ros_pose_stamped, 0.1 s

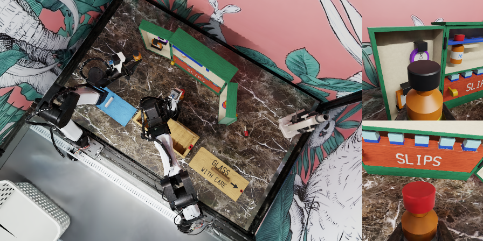R 392 19 117, 85 -6 -52, -3 -100 6, 31. L 439 257 172, 91 -41 5, -41 -91 1, 31. Camera 203 -116 1229, 10 7 -99, 53 -85 0
right_pose: {position: {x: 0.3924, y: 0.0189, z: 0.1166}, orientation: {x: 0.872, y: 0.002, z: 0.488, w: 0.034}}
right_gripper: {position: 0.0311}
left_pose: {position: {x: 0.4385, y: 0.2567, z: 0.1720}, orientation: {x: 0.675, y: -0.141, z: 0.707, w: 0.153}}
left_gripper: {position: 0.0315}

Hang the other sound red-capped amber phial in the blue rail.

right_pose: {position: {x: 0.4469, y: 0.0035, z: 0.1772}, orientation: {x: 0.761, y: -0.025, z: 0.648, w: 0.021}}
right_gripper: {position: 0.0212}
left_pose: {position: {x: 0.4386, y: 0.2566, z: 0.1721}, orientation: {x: 0.675, y: -0.141, z: 0.708, w: 0.153}}
left_gripper: {position: 0.0212}
